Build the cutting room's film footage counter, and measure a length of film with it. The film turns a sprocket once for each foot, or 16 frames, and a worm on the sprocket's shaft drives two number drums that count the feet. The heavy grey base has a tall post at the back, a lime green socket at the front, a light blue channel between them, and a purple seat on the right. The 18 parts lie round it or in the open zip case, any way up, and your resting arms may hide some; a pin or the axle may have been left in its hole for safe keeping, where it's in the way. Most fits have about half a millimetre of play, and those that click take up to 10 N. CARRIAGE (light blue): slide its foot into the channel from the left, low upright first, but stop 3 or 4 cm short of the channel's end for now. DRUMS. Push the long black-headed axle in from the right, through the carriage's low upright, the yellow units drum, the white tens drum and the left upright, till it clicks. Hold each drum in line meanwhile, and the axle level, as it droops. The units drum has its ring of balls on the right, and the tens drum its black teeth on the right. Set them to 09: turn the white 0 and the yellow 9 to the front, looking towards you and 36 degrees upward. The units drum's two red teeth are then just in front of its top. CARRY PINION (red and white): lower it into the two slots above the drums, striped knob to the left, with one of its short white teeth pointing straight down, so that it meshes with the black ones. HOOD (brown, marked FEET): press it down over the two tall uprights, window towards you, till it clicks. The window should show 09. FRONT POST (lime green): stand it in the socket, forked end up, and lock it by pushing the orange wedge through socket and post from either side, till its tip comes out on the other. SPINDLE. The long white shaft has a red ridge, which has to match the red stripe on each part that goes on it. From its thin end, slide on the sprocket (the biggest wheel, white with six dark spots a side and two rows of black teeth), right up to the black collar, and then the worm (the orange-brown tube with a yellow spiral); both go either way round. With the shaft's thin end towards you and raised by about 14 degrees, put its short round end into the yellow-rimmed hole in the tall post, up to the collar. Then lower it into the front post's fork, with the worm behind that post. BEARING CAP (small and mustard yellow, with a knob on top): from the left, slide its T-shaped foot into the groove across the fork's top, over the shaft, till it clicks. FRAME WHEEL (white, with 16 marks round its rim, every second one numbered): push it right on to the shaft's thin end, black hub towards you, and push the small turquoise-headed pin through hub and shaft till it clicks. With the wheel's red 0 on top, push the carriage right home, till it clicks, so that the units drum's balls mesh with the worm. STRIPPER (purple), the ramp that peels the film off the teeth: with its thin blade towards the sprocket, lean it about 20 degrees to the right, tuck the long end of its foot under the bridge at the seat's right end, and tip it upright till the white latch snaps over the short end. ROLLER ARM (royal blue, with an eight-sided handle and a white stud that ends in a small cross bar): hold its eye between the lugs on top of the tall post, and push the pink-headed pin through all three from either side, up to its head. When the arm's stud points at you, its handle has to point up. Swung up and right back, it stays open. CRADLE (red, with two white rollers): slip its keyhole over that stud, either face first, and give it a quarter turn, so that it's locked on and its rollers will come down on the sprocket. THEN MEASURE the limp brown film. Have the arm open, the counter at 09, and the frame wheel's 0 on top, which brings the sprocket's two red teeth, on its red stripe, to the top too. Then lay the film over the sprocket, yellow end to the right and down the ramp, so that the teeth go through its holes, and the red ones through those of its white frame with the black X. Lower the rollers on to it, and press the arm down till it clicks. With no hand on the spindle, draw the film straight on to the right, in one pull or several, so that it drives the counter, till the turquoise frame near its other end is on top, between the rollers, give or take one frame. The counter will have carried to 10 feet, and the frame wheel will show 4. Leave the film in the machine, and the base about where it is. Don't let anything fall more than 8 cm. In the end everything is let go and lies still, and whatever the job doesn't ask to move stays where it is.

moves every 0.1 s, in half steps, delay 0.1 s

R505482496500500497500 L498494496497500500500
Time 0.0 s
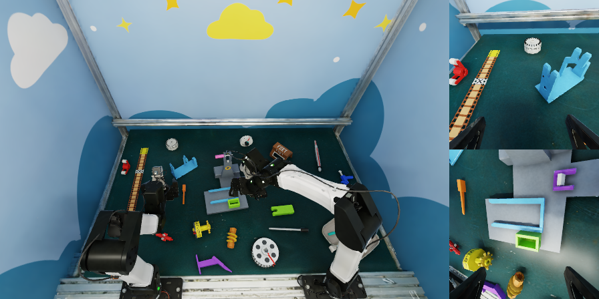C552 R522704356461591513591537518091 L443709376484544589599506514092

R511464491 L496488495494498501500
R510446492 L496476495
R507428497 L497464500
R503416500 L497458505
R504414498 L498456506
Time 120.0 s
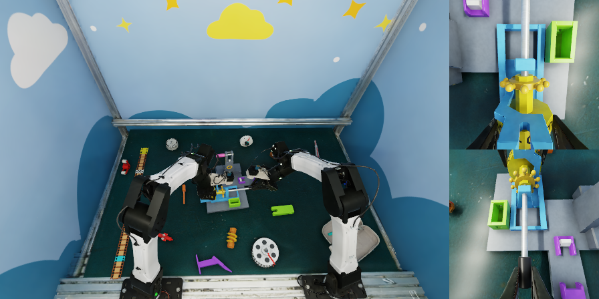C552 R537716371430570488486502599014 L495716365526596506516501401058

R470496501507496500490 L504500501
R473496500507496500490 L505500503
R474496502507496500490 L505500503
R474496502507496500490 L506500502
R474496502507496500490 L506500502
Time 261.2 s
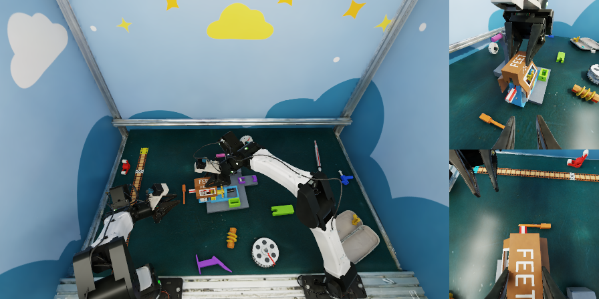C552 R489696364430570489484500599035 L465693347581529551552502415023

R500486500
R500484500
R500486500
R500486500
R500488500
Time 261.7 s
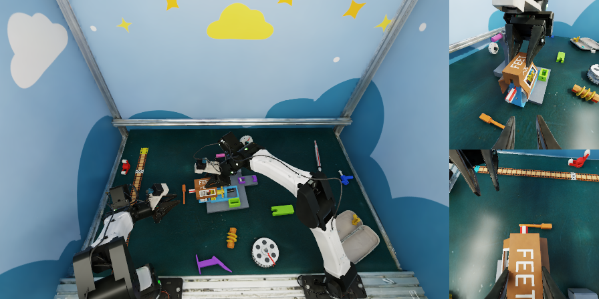C552 R489695364429570489484499599035 L465693347581529551552502415023

R500490500
R500494500
hold
hold
hold
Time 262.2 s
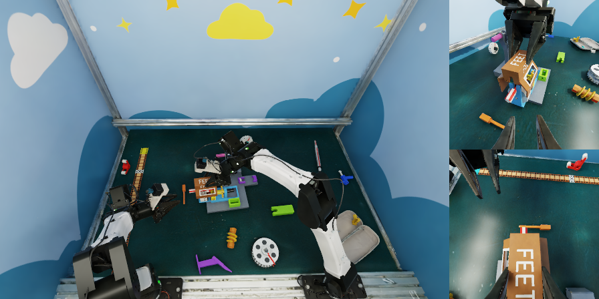C552 R489694364429570490484498599035 L465693347581529551552502415023

R500502500
R499506502500502503490
R499512502
R499516502
R498510503
R502510504499500502490
R506512502
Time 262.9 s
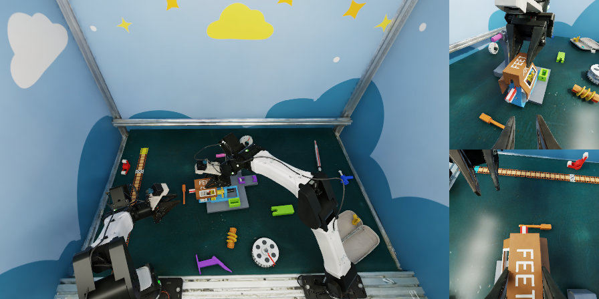C552 R489696364428569490484497599035 L465693347581529551552502415023

R509514501497500498490
R509512501
R507508505
R507506505
R507506505
R507508505
R508506503
R506506502
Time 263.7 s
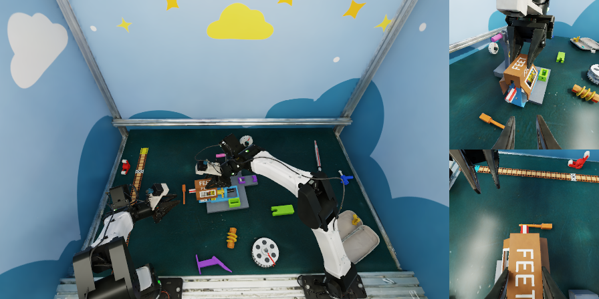C552 R490697364428569490484498599035 L465693347581529551552502415023

R504506501
R501506498
R501506498
R498504499
R498504499
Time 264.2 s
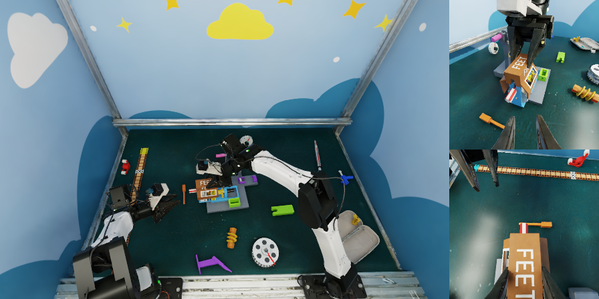C552 R490697364429569489484499599035 L465693347581529551552502415023

R500504500
hold
R498504499
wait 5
R497508498
R495510497
R495512497
R497512498
R498510499
R498508499
R497508500
R497508500
R498506499
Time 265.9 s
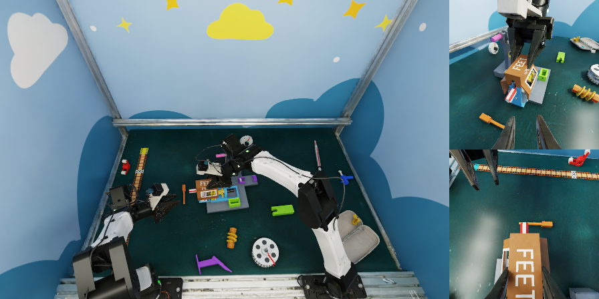C552 R490698364429569489484499599035 L465693347581529551552502415023

R498506499
R498504499
hold
hold
R498506499497502500490
R496508499
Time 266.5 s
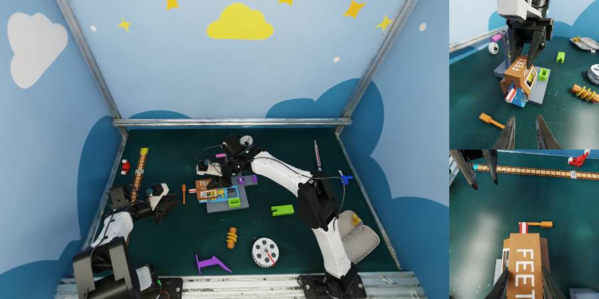C552 R490698364428569490484499599035 L465693347581529551552502415023

R496510499
R496512499
R498514499
R498518499
R498518499
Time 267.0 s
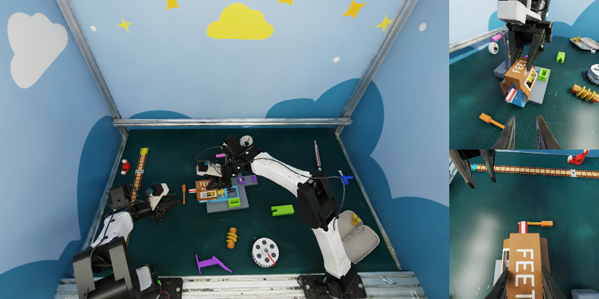C552 R490700364428569490485499599035 L465693347581529551552502415023

R498518499
R498516499
R498510499
R498508499
R498506499
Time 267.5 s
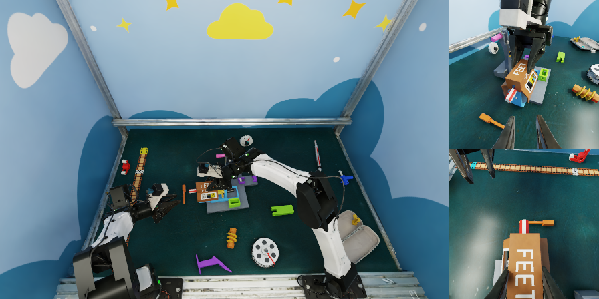C552 R490701364428569490485499599035 L465693347581529551552502415023

R498506499
R498504499
R498504499
R498504499
R498504499
R498504499
R498504499
R500504500
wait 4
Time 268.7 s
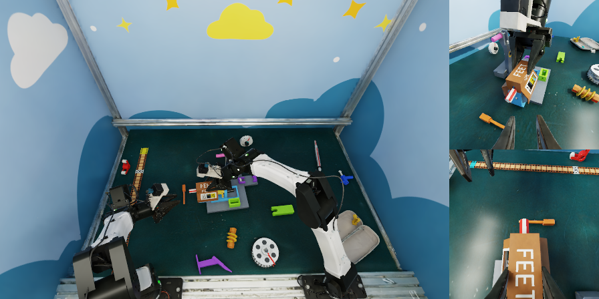C552 R490702364428569489485500599035 L465693347581529551552502415023

hold
R500506500501500498490
R500514500
R503520500501500496490
R503520500
R503520500
R506522499499500494490
R507528497497500493490
R507528497497500493490
R507528497497500493490
R507528497497500493490
R507528497497500493490
R507528497497500493490
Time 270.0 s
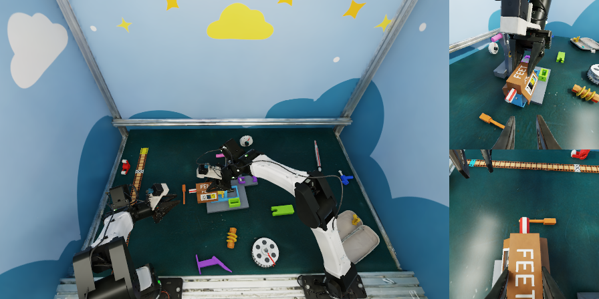C552 R490704364429569489485500599035 L465693347581529551552502415023

R507526497497500493490
R507520497499500494490
R507520497499500494490
R507520497499500494490
R507520497499500494490
R507518497499500494490
R507518497499500494490
R507518497497502493490
R507518497497502493490
R507518497497500493490
R507518497499500494490
R504510498500500497490
R500502500
R503504495497498498514
R507506490496496495511
R527488497498498496510
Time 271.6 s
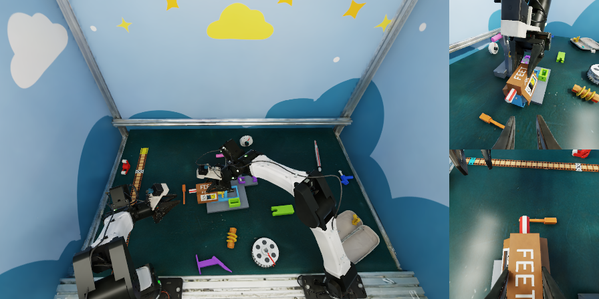C552 R490707363430570487484501599045 L465693347581529551552502415023

R541452507
R552442510500504497509
R557434509498506496509
R557432509499506492505
R550428509503506492500
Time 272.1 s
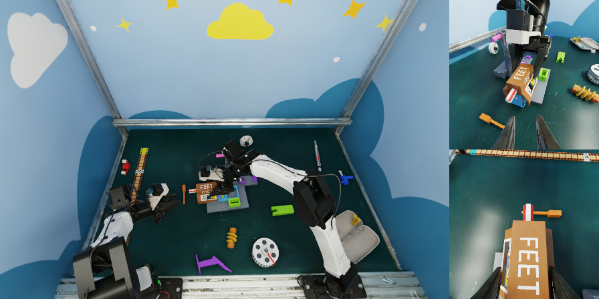C552 R495707364433573486483503598054 L465693347581529551552502415023

R548428505506504492500
R549428503507504490500
R559430503508504486500
R568434501508504481500
R585440501512504476500
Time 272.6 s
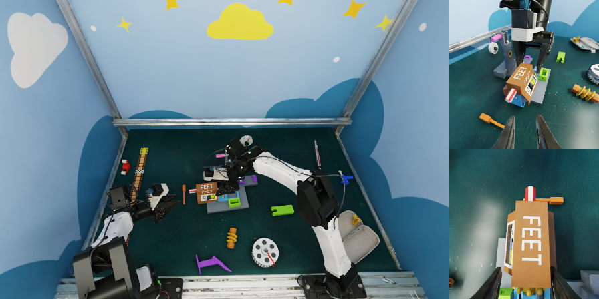C552 R501707363440579487482503598054 L465693347581529551552502415023

R599444499514504470500
R607444497516504470500
R607442497520504472500
R598442500520502475500
R595448504521502478500
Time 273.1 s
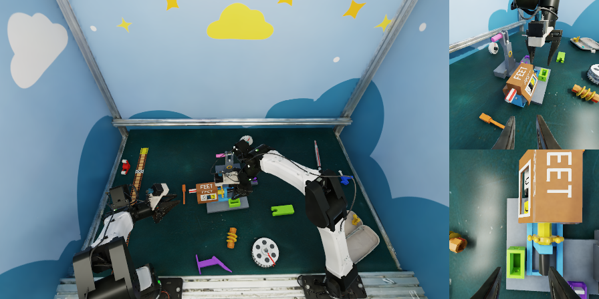C552 R519709360461591489484505599054 L465693347581529551552502415023

R595454504521502478500
R599458499520504475500
R598458500520504475500
R597458502520504475500
R594462502520504475500
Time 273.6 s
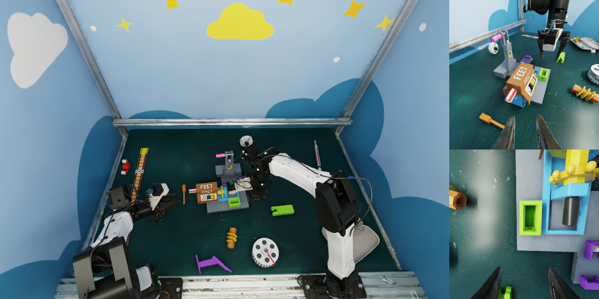C552 R536713357481598493484504599054 L465693347581529551552502415023

R597466502521504473500
R596468499521504473500
R589466502520504475500
R581466506521504478500
R569466507519504479500
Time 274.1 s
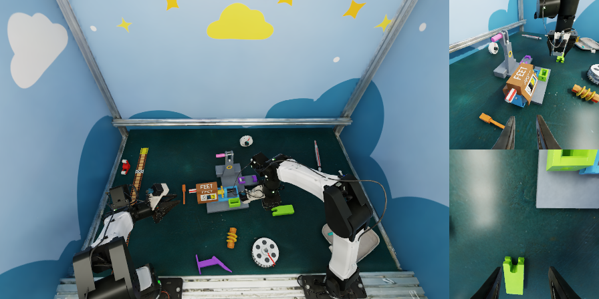C552 R554717353503600497484504599054 L465693347581529551552502415023

R560466505519504484500
R547462509518504488500
R535458513517506493500
R528456515518506495500
R522458513517506497500
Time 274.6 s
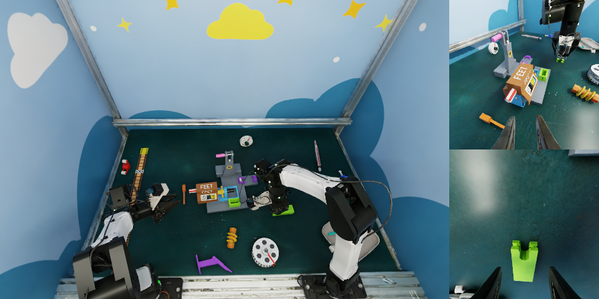C552 R562719350517599498484504599054 L465693347581529551552502415023

R522458511514506498500
R519458511514506498500
R519458508514506498500
R517460507513506499500
R511460505513506499500
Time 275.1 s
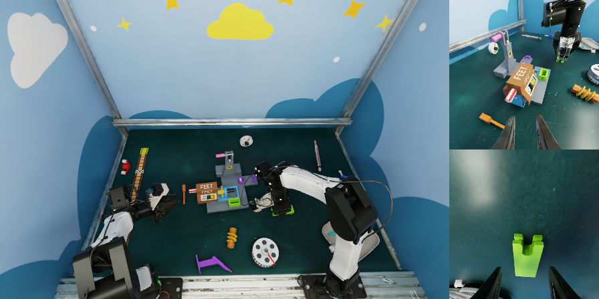C552 R566720349523597499484505599054 L465693347581529551552502415023

R507460507514506498500
R505458511513506499500
R501458508510504502500
R501458508509504504500
R500460507509504504500
